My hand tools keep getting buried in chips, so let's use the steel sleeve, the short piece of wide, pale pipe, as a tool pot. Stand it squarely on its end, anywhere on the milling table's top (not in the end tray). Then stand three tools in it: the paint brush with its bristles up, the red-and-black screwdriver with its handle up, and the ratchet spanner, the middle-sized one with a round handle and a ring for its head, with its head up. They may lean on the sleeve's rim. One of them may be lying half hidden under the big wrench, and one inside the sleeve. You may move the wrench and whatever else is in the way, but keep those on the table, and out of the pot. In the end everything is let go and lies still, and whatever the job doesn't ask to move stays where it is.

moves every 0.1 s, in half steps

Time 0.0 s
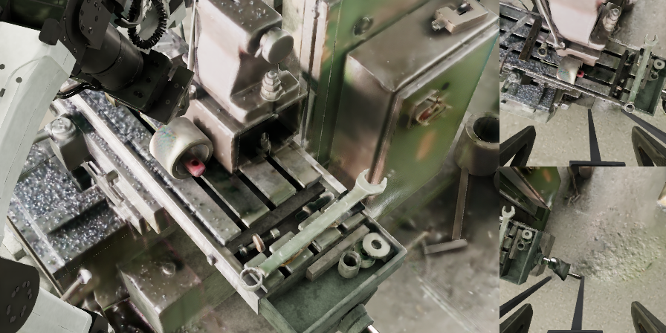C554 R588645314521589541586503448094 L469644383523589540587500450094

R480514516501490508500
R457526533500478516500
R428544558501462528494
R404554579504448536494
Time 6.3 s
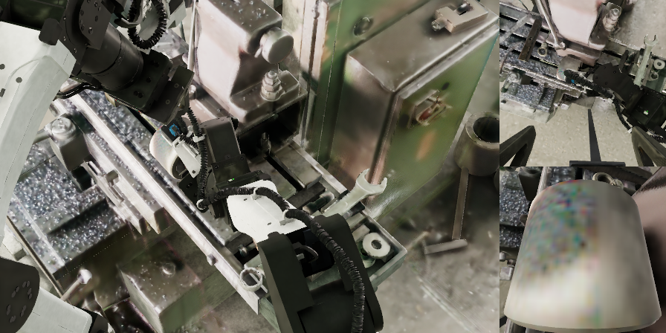C554 R477717406465568565573476564026 L469644383523589540587500450094

R502502498500500502475
R502502498500500500475
R507490491498502500490
R517480486
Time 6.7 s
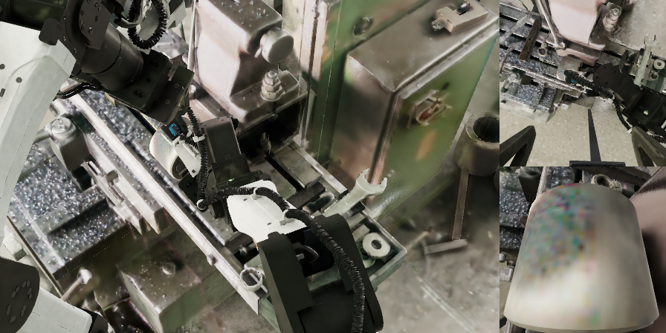C554 R477717406465567565573476564026 L469644383523589540587500450094

R529462473496504498490
R540438459
R552424442
R559410435
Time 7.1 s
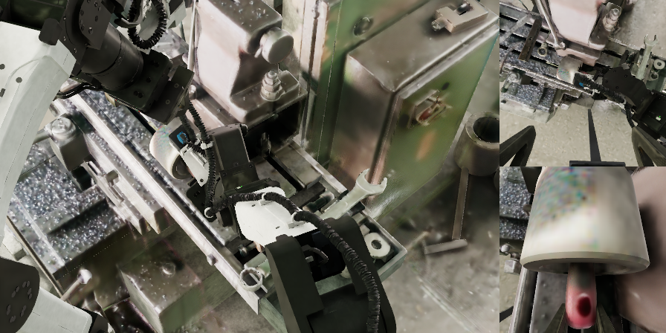C554 R482715400467570563574477564026 L469644383523589540587500450094

R560406427502498500490
R560408421506492501490
R561420413508488503490
R562430409511486505490
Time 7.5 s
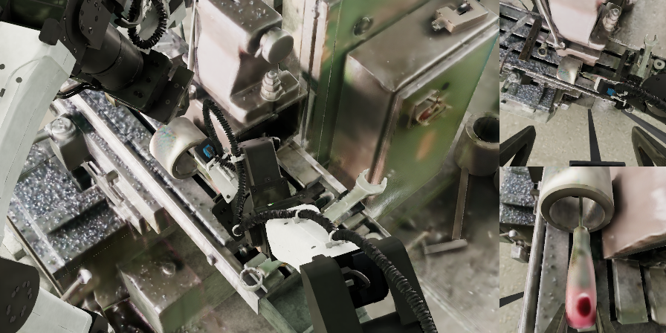C554 R493708386468572562574479563026 L469644383523589540587500450094

R564434404515486506490 L495520507491494491500
R564434404519486508490 L489540513480486480500
R564426404519486504490 L485570524466476464500
R566420404518486500490 L488588534456470451500
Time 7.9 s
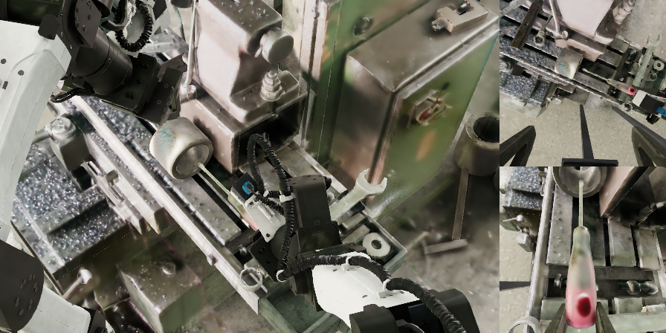C554 R505706371467571562574479564026 L466649384525590535590492457094

R566402408515484488490 L492596539451468439500
R570396406507484477490 L498594540452468433500
R575400399495482454490 L505588542454468429500
R584418386483482436490 L507584544456468426500
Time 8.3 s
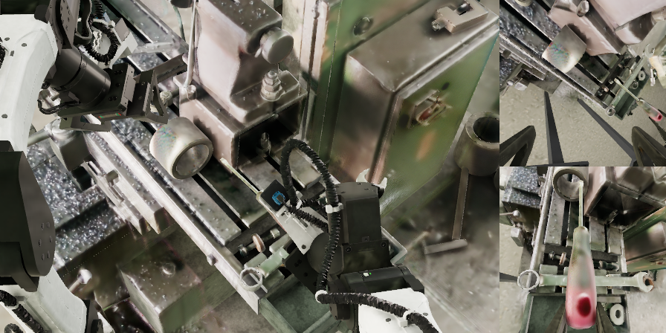C554 R517689360470567568570468563026 L460667390543589517590460483094

R596430385473486417490 L513586547454462433500
R612430385469488407490 L515588549451456439500
R619434380467490399490 L525590547446450452500
R625436373464490393490 L528592551441444462500
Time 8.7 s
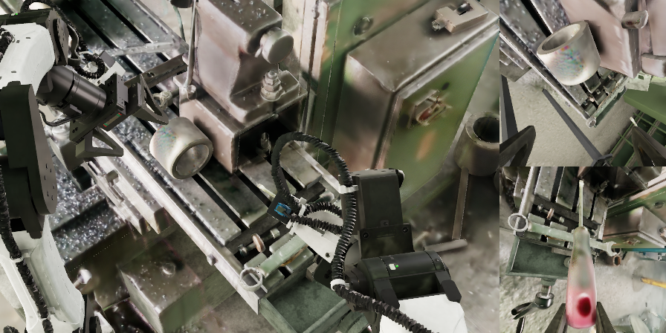C554 R531674347499580560548447570026 L460686399563577506575437520094

R619440378464492397490 L532588549447450472500
R612438383467492403490 L537584546453456479500
R594446401471492419490 L538564536468470483500
R581452414477494434490 L543546525480482486500
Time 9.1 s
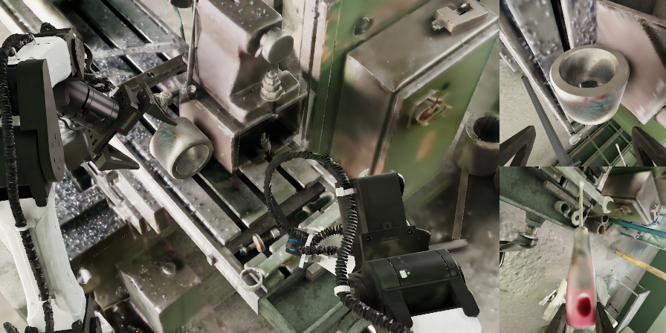C554 R544667336530580552523442578026 L462700406566575505565440546094

R557464435483496454490 L534522512489490487500
R539472449487498469490 L525510503490494487500
R524476461492498479490 L518506496491496489500
R518476466494498485490 L517506490489498489500
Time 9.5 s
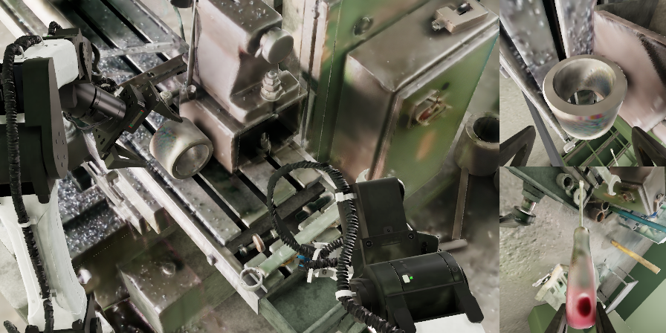C554 R548666333539578548516443580026 L464701408567574507563439548094

R517478468495498489490 L517506488489500489500
R515478470495498489490 L517506488489500489500
R513482472495498492490 L515504488491500491500
R508490479495498494490 L513500489493500493500
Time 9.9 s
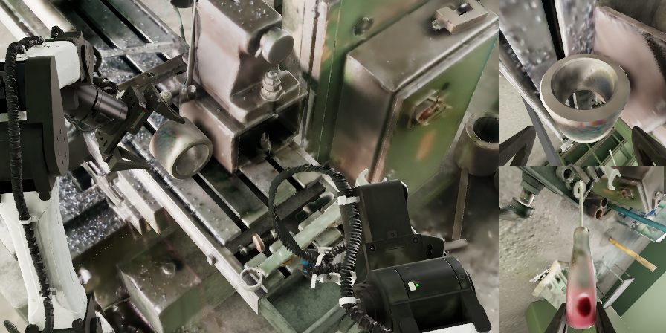C554 R550663330541577548513443581026 L465702408569572505560438550094

R505500487 L509498489496500496500
R503504494 L505498491
L501498494
L500498496
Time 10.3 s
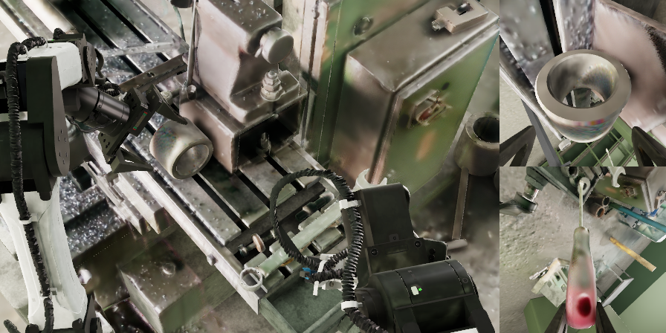C554 R550663329542578547511444582026 L466702407570571504559438551094

L500498496
L500498496
L500498496
hold
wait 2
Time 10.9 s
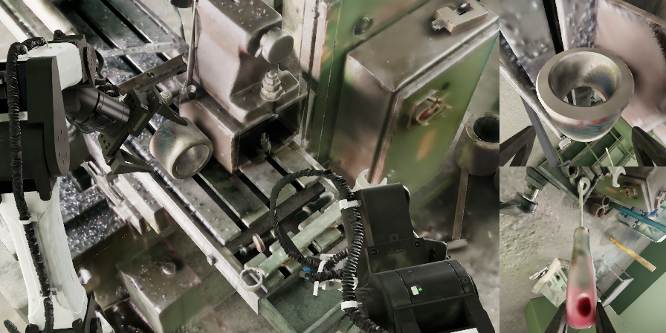C554 R550663329542578547511444582026 L466702407570571504559438552094

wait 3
L509512511
L518524518500502502500
L518526520
L515534526
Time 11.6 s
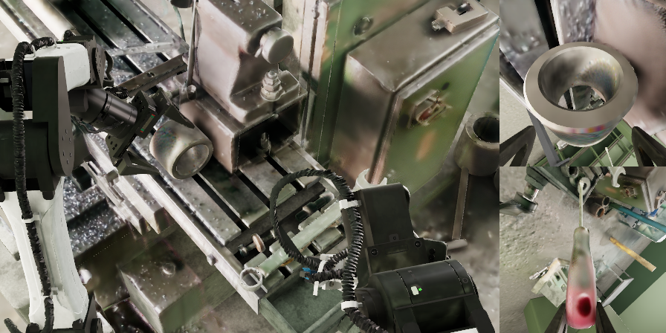C554 R550663329542578547511444582026 L469704406571571501560440552094

L508538533
L508536535506498501500
L506530534506498501500
L506526534506498501500
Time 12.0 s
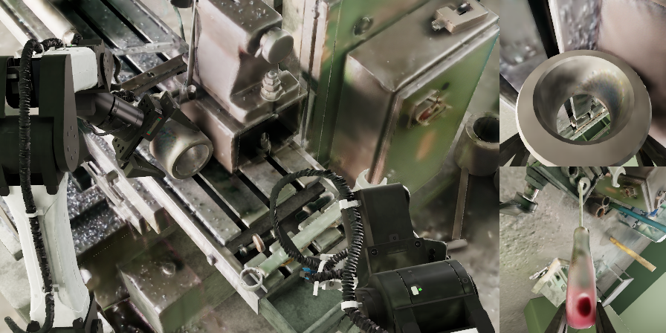C554 R550663329542578547511444582026 L471707407570571500560440553094

L504526532508498501500
L506528534508500501500
L506528534508500501500
L506528532506500501500
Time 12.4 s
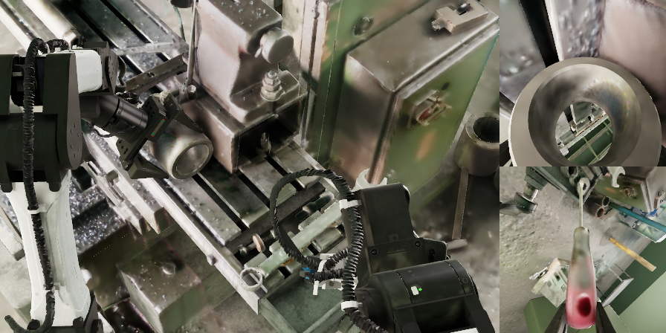C554 R550663329542577547511444582026 L472709408570571500560441554094

L503520530508500501500
L499514530510500501500
L499510530510500503500
L499510528510500501500
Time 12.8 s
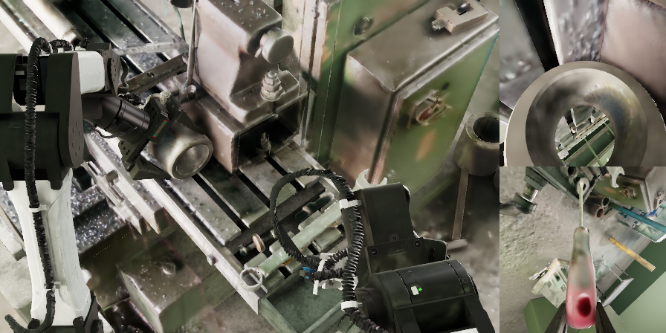C554 R550663329542577547511444582026 L473710409570571500560441554094

L497510528508498501500
L497510527508498501500
L497508525508500501500
L498504520506500501500
